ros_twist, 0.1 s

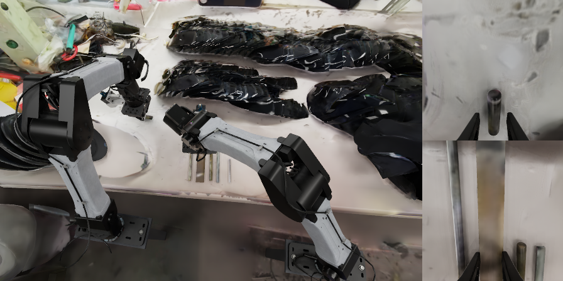R 291 88 14, 27 4 -96, 11 -99 -1, 26. L 376 310 23, -1 0 -100, 100 -5 -1, 32. Camera -1 3 733, 40 7 -91, 15 -99 -1

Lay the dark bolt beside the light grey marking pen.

right_twist: {linear: {x: 0.000, y: 0.000, z: 0.000}, angular: {x: 0.00, y: 0.00, z: 0.00}}
right_gripper: {position: 0.014}
left_twist: {linear: {x: 0.005, y: 0.000, z: -0.002}, angular: {x: 0.00, y: 0.00, z: 0.00}}
left_gripper: {position: 0.032}
